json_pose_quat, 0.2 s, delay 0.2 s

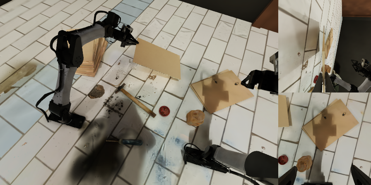R 272 -427 307, 46 0 -89, 0 -100 0, 92. L 532 127 150, 14 -92 -35, 8 -35 93, 3. Camera -95 -56 721, 45 11 -88, 27 -96 2
{"right": {"position": [0.272, -0.427, 0.307], "rotation": [0.001, -0.971, 0.002, -0.239], "gripper": 0.092}, "left": {"position": [0.532, 0.127, 0.150], "rotation": [0.567, 0.820, 0.075, 0.034], "gripper": 0.003}}

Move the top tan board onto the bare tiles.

{"left": {"position": [0.533, 0.125, 0.119], "rotation": [0.566, 0.820, 0.080, 0.040], "gripper": 0.001}}
